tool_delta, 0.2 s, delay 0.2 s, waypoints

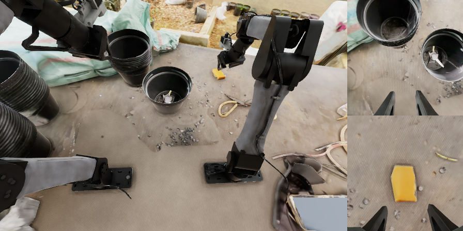R 265 480 587, -7 95 31, 96 -1 27, 61. L -193 254 358, 12 83 54, 98 0 -21, 30. Camera 555, 1 85 52, 100 -1 0

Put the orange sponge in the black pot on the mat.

R495499509503500499501 L499500500500500500501
